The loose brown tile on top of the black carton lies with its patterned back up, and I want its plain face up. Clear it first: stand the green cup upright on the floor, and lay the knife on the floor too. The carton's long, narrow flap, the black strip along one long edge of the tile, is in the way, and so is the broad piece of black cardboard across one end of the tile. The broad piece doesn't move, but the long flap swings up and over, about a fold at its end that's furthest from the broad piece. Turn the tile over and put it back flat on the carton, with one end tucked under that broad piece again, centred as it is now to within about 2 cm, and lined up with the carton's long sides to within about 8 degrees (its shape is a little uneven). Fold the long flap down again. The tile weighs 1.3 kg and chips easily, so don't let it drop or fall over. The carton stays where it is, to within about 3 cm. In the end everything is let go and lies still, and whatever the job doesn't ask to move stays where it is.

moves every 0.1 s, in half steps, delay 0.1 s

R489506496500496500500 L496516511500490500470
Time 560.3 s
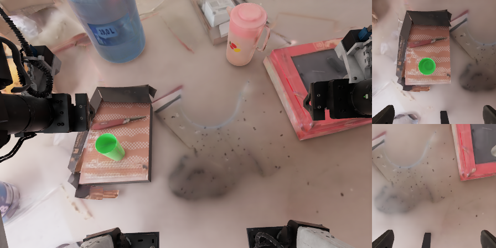C566 R570609310496590543600501507094 L435606303498589546600501503087

R475512491502492500500 L493532523500478500470
R454524484503484503500 L487552540498464500484
R439524479508478502500 L482558554502452500500
R429518477514476503500 L478562563504444501500
R425516480515476505500 L473566568504440501500
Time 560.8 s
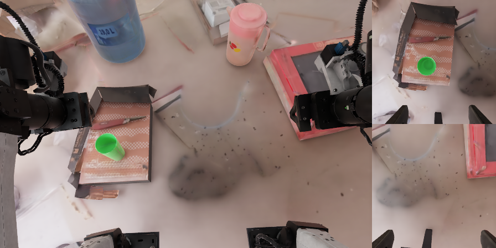C566 R562615306491592539598501519094 L434617308492591541598500520064

R449506491515486505500 L477542552506454501500
R450510494513486505500 L477540552508452502500
R442514494513484507500 L478544555508450502500
R452510494511488506500 L485538544505460503500
R449510491513486507500 L482550547503458503500
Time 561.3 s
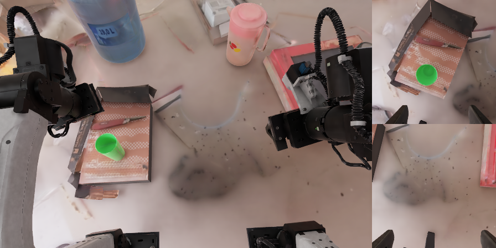C566 R549621301483590540594503534094 L431628318481591536588499547064

R444512492515486507500 L479552549503452503500
R453510492513488507500 L483540539503460503500
R449510491513488507500 L483550543503456503500
R444512492513486507500 L480552545503452503500
R452510494511488504500 L484542537503462505500
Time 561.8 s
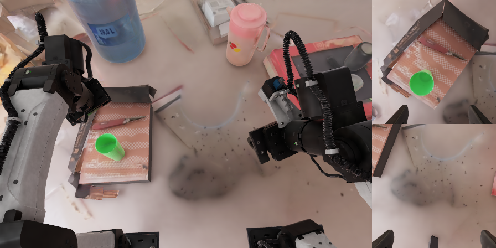C566 R539626297476589539589504546094 L428637325474591531575499566064

R452512494513488505500 L483550541501458504500
R446512495515488507500 L482546547503452505500
R458508497513492505500 L483532539505462505500
R452508496513490507500 L484534548507458506500
R446510497515488507500 L481534549507452506500
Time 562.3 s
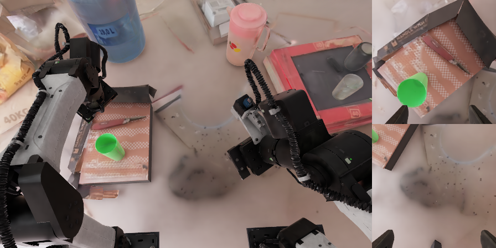C566 R529631294470588537583504556094 L426649331469593521558502581064

R456510497513490507500 L484524546507462506500
R450512495513488507500 L484538546503458505500
R443510498514488509500 L483544543503454505500
R453506498512490509500 L486528538503462507500
R447510497512490509500 L485542532499458506500
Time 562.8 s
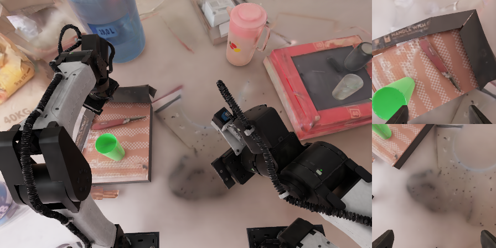C566 R518637289463586534573504568094 L423659341464592514534499594064

R439512497512488509500 L485546532497454505500
R449510499510490508500 L488534526497464505500
R445516500510488508500 L489548514493462505500
R437520499510486508500 L489554506489458504500
R422528492510480508500 L487568505491456506500
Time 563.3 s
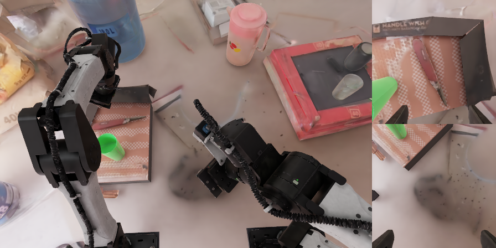C566 R509641286458585533565503575094 L421667349463593509514496599064

R415530488510478508500 L486586491489456506500
R420524493512482511500 L486588468487460505500
R427518497512484511500 L488574471491466506500
R438512501512488511500 L487560475492472507500
R456502507510494510500 L488542479494480507500
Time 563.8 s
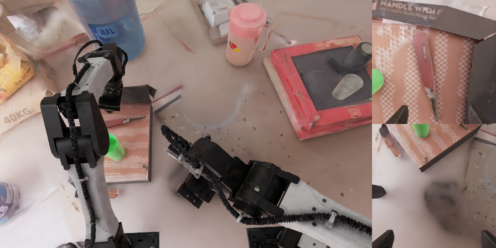C566 R495649281451583527552503585094 L421682349463593499492498600064

R462502506509494508500 L489546475492484507500
R466502505509494508500 L489546473490486508500
R467506501507492506500 L489548473488486508500
R471506500507494506500 L489546475488488508500
R473504500507494506500 L489542475489488506500
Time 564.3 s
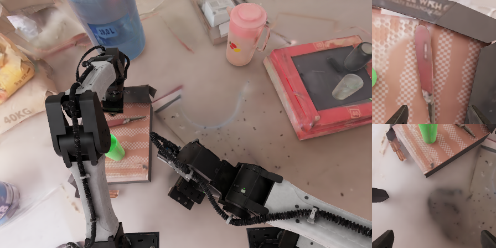C566 R491650281449582526549503587094 L421687349463593497486498599064

R475504501507494504500 L489536475491490506500
R475504503507494504500 L489534475491490506500
R475506503507494504500 L487536473489490506500
R479502504507494504500 L487534473487492505500
R485500505507496504500 L487530473487494505500
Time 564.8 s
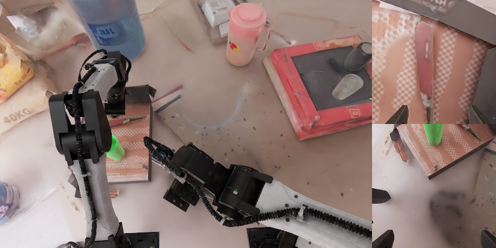C566 R488652280447581525546503589094 L421691348464593496482497598064

R489498504505496503500 L487522475489494506500
R491498504505498503500 L489518477489496506500
R491498504505498503500 L489516475489496506500
R491500504505498503500 L487516475489496506500
R493500505 L489514477489496506500
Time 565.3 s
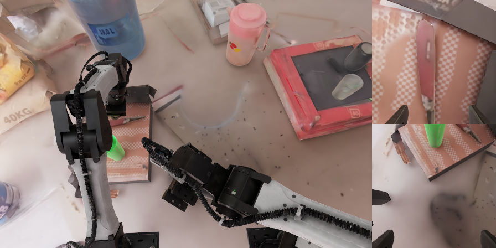C566 R487652280446580526546502589094 L420692348463593495481498598064

R497500503 L490510478489498504500
L494506482491498502500
L497498487494500501500
L498496491
L501498494
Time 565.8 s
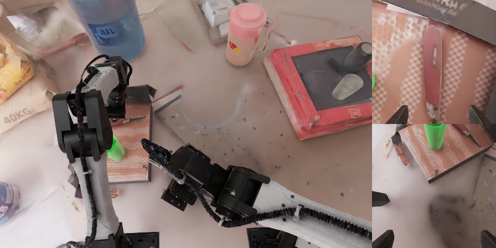C566 R486652280445580527545501589094 L419694346461592491480501598064

hold
hold
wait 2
L495514497
L487528495
L479544493
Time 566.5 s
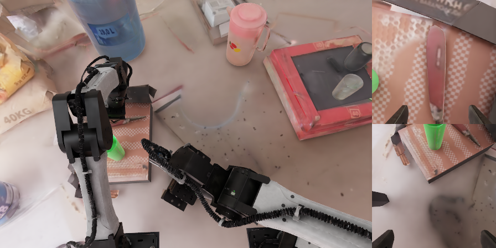C566 R487652280446580527545501589094 L419695343461592488479504598064

L475550503
L478550510508502502500
L483546515508504502500
L486538517508506502500
L488532518508506502500
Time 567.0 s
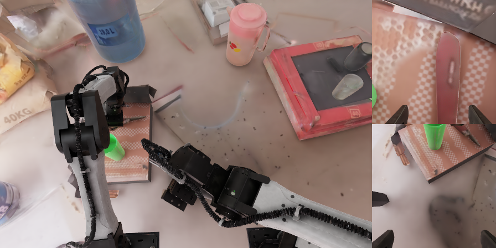C566 R487652280446580527545501589094 L415703340462591487477505597064

L486528517508506502500
L490522516506504501500
L490522516506504501500
L490522516506504501500
L488524516506506501500
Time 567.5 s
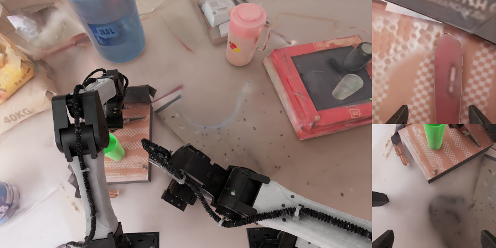C566 R487652280446580527545501589094 L414706340462592487477504597064

L488522516506506501500
L493518515506506501500
L495512515506504501500
L497510514504504501495
L497508516504504501495
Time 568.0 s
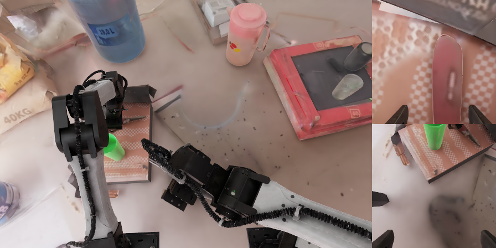C566 R487652280446580527545501589094 L413708340462592488478503597062

L497508516504504501490
L497506516506504501490
L497500516506502501490
L498496512504502501490
L499496506502500500490
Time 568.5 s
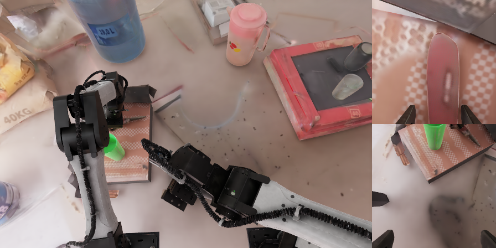C566 R487652280446580527545501589094 L413709342461592490479502598044

L499496504502500500490
L499496504502500500490
L499496504502500500490
L500496502500500500490
L500496500500500500490
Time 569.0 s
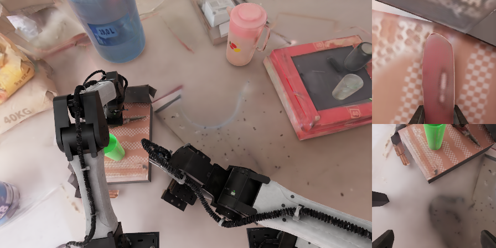C566 R487652280446580527545501589094 L412709342461592491480501598027

L500498500500500500490
L500498500500500500495
L500498498500500500495
L500496500500500500495
L500498500500500500505
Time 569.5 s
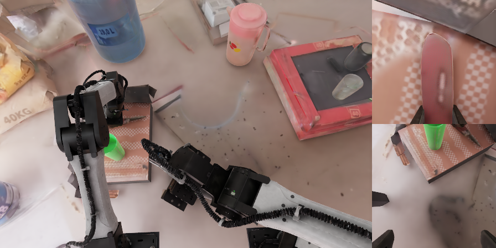C566 R487652280446580527545501589094 L413709342461592490480502598027

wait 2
L500470500
L500444500
L500414500
L500386502
L499372512
L483368513506504499500
L467376503504508499500
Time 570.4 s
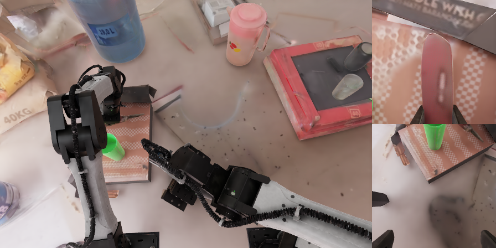C566 R487652280446580527545501589094 L412697342461592490480502598027

L471410494502506500500
L452436488500512500500
L439454487502518500500
L431460487502522500500
L419466489506524499500
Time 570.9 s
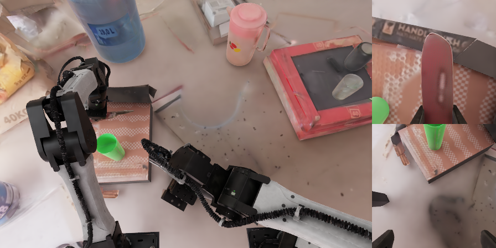C566 R487652280446580527545501589094 L402690338461592489486506599027

L416468499510528500500
L415472504510532500500
L444472513512526501500
L443476519514528501500
L441480516515532499500
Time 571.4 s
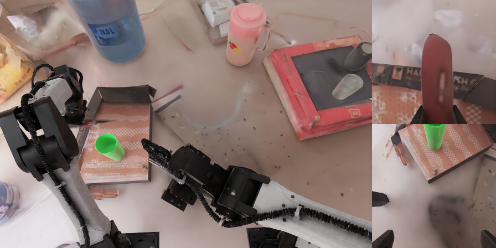C566 R487652280446580527545501589094 L385690334460591492498508600027

L427480515515536499500
L441476516516526499500
L437478517516530501500
L439486520516536501500
L428494520516540499500
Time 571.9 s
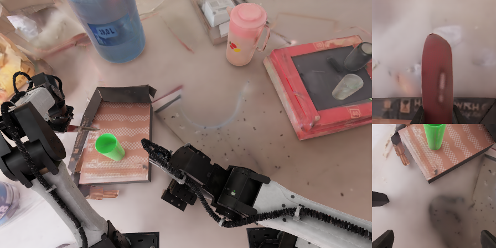C566 R487652280446580527545501589094 L372692331461592497513508599027

L446490521516532501500
R487502505 L439498520514532501500
R475506513 L438506522512538501500
R461508518 L428516521513542499500
R463506519 L443516527515534499500
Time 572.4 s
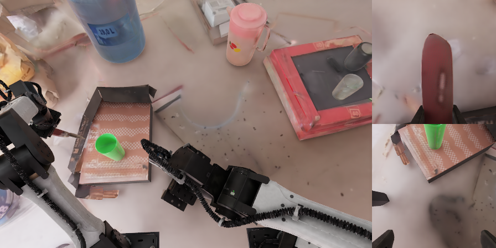C566 R486655280448582525545501589094 L358693327463593506532507594027

R443494529 L435518525514534501500
R427488538504500509500 L433518529514538501500
R411490544506500509500 L422520532516544501500
R402496549506500509500 L422534528516548501500
R397496552506500511500 L429550524516550501500
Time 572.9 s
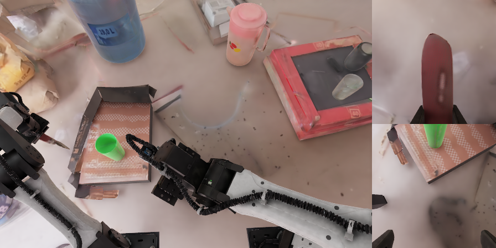C566 R478657284450583524545501589094 L346699325466593512547506588027

R408492550506500511500 L451546530516546501500
R408494550506500511500 L473556541516548501500
R408498550506500511500 L486562546518550504500
R410500548506500511500 L489560551520546504500
R406506549506500509500 L488564547520544504500
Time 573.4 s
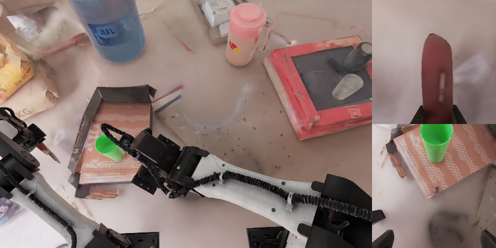C566 R464659291449583524545501589094 L342713323473595518567505574027

R401506551504500509500 L487562544520540504500
R408504546504500509500 L483546543519534506500
R413512545505500507500 L485534544519526506500
R415520543503500505500 L487526544521520507500
R425520537 L485516544521514507500
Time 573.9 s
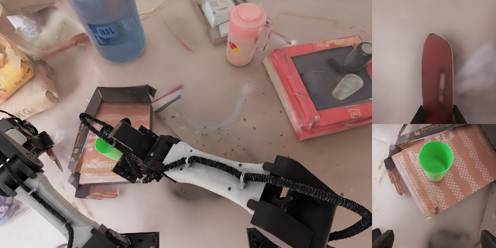C566 R448661299446580526545501590094 L342726324477595523579504561027

R436534533 L485516540519510506500
R448540526 L486516538520508504500
R449544526 L486514538520506504500
R461536520 L488508536518506504500
R468534518 L493506531516506501500
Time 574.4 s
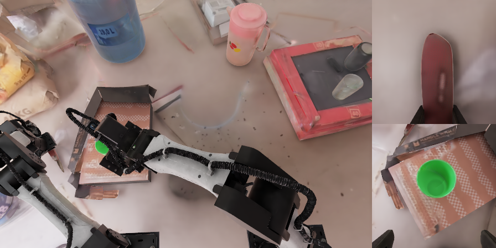C566 R442666303447581525544501590094 L341729325476594524580505560027

R468528518 L496504530516504501500
R466528517 L496504528516504501500
R466530517 L496504528516504501500
R468530518 L496504528516504501500
R466526517 L497502524512504501500
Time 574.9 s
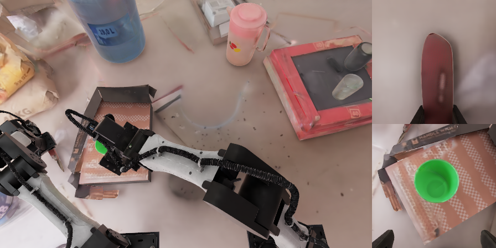C566 R440669303448582525544501590094 L340729326476593527580503559027

R465526519503500505500 L498500518510504500500
R465522519503500507500 L499498512506502499500
R470518518505500507500 L499498506504500501537
R472514517505500507500 L499498504502500500537
R472510515505500507500 L500498500500500500522
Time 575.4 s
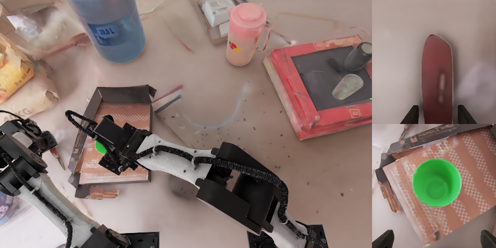C566 R439671304448582524544501590094 L340729329476592532581501558063

R472510515505500507500 L500500498
R474512515503500507500
R479510512503500505500
R486504507 L501502496
R491498506 L503502497
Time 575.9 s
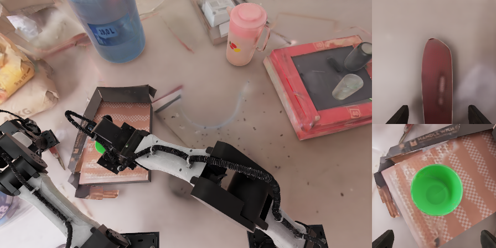C566 R436674305447581525544501590094 L340729329476591533581501558063

R493494505 L503502497
R498498502 L503502495
L503502495
R504506499 L503502497
R504506499 L503502495
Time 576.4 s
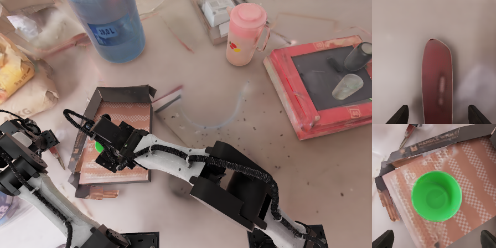C566 R435672306445580526544501590094 L340729329476592532581501558063

R504506499 L503502497
R504506499 L501502496
R504504499
R504504499
R504504499
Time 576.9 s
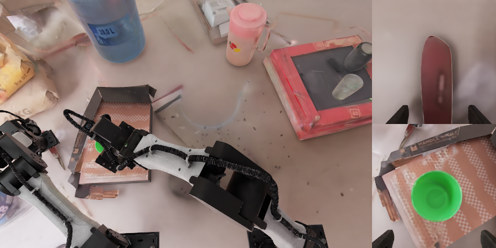C566 R435673306445580526544501590094 L340729329477592532581500558063

R504504499
R504504499
R504504499
R504504499
R504504499
R495516503 L503470495
R489526506 L506442489
R488526508 L508440490
R479520512 L501406494
R470510516503500507500 L491376502505500507500
R461508520504500509500 L493358503505500507500
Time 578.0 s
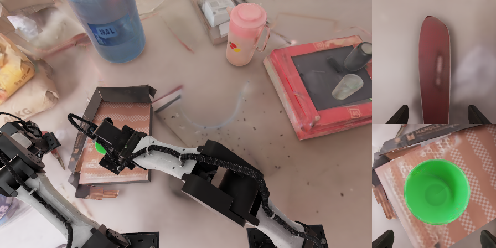C566 R434680306449582524544501590094 L343726325480594529581499559063

R468502518505500507500 L491378504505500507500
R468506518505500507500 L492382509505500507530
R464508517505500507500 L498390508501500504530
R459512520504500509500 L503384507500500502516
R466506515505500507500 L500396508
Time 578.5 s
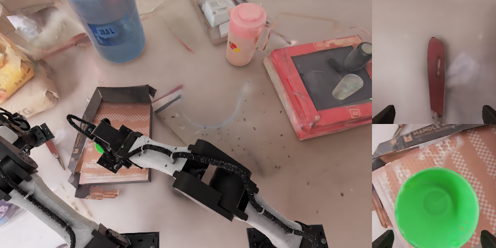C566 R430687309448582525544501590094 L343710325480593529581499559093

R468510514503500507500 L492380521505500507500
R466508517503500507500 L487368534507500508500
R461510518504500509500 L486358538507500508500
R468510514503500507500 L487366534507500508500
R478502510503500505495 L492376529507500508500
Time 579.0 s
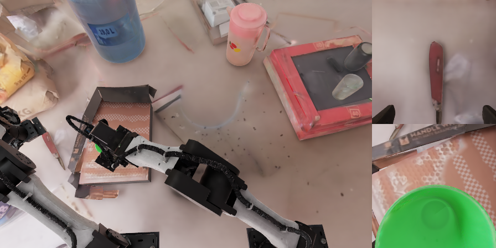C566 R427692310448582525544501590094 L340698328479593530581499559093

R482488508503500507495 L501390525505500505500
R482480506503500507494 L505398524
R485480505503500507494 L505402526505500505500
R485480505503500507494 L504406528505500505500
R485480505503500507494 L506412528505500507500
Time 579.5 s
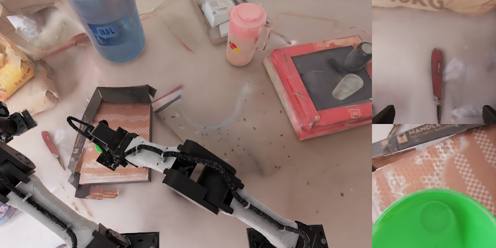C566 R426693311448582525544501590084 L339689329479593530581499559093

R487482505503500507494 L509422526505500505500
R489486504503500505494 L512432521505500505500
R493492503502500502494 L510432521505498505500
R496494501502500502494 L508430522505498505500
R496496501500500502494 L505430526507498508500
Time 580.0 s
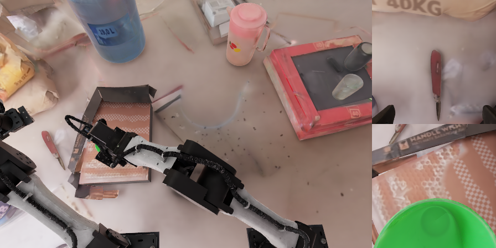C566 R424690312446580526544501590072 L338684330479593529581500558093

R500500500500500500494 L505436526507498508500
R500500500500500500494 L510450521505498505500
R500500498500500500494 L508452518505498505500
R500500498500500500495 L506450520507498506500
R502500498500500500495 L506450520507498506500
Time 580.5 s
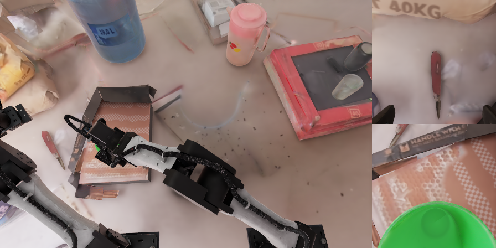C566 R424690311446580526544501590070 L339683331479593529581500558093

R502500500500500500507 L504452519507500506500
L501454516507500506500
L496462509505500505500
L493478503
L498496498
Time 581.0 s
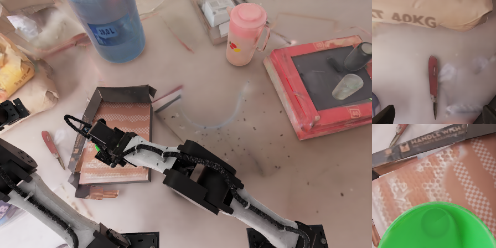C566 R424690311446580526544501590070 L339675334476592532581500558093

L501510494
L501514494
L501514494
L501512496
L501512496
L501512496
L501512496
L501512496
L502512498
L502512498
R502474498 L502510498
R502448498 L500510498
R502418498 L502510498
R502390498 L502510498
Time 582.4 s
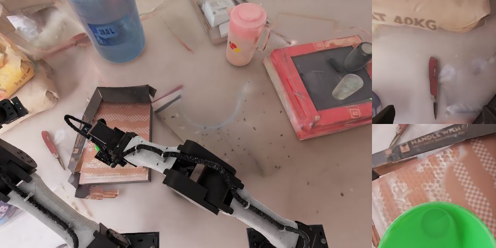C566 R425690311446580526544501590070 L339675334476592532581500558093

R500372502 L502510498
R505354513503504505500 L500510498
R522352521503508507500 L500510498
R549382529501512504500 L513508505495504505500
R573412542502518502500 L528508512492508510500
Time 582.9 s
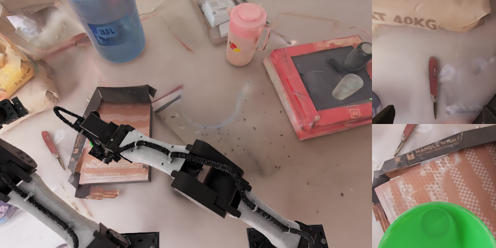C566 R427672312446579527546501589070 L340678332478593530581501559093

R586446547498520498500 L532500515492510517500
R590468550498522498500 L536470534494516527500
R583472550500524500500 L528434549500522537500
R581466550501524504500 L520414558503524544500
R549450541504518509500 L504416548506518538500
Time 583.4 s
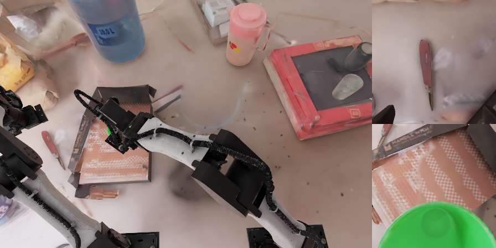C566 R445674320455584530556500583070 L352684335475594522586512549093

R545440546508518512500 L507428542504516538500
R549440549510520512500 L512440537500516537500
R566448553508522512500 L527446536496520538500
R553452548506520509500 L518440541499518533500
R555452550506520509500 L518436543501518535500
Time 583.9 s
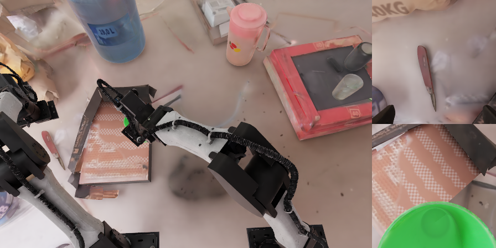C566 R456673327457583535563500577070 L360685338466592519589525539093

R555452549506520509500 L516432542500518537500
R569456549506522509500 L525434538498518538500
R552454544506518509500 L516434538501516533500
R554456546508520510500 L520436541501516533500
R556460547508520510500 L518436539501516535500
